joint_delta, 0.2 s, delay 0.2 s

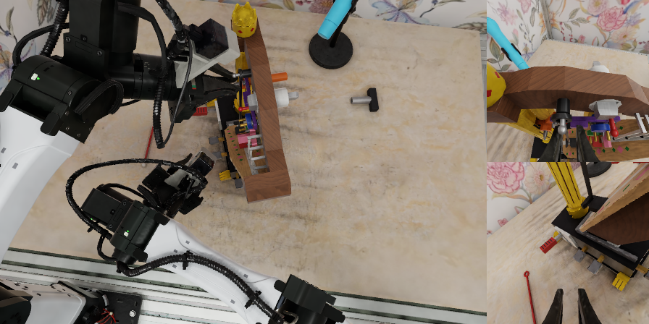R joints 70 144 132 -68 58 106, 311 128 125, 83 -21 -51, -45 -80 -40, 15. L joints -18 99 101 -45 45 35, 389 53 319, 28 -83 -48, -95 -31 -3, 14. Camera 159 1 764, 25 4 -97, 13 -99 -1

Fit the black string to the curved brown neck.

L491518488521482486499
